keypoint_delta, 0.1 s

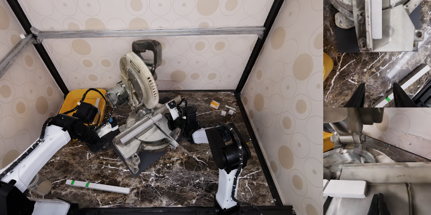R 21 778 595, -62 36 70, 76 3 65, 0. L -261 710 387, 23 95 20, 64 0 -76, 44. Camera 882, -1 77 64, 100 1 0

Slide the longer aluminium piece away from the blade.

R478497498501495503501494503 L500500500503500496497500503
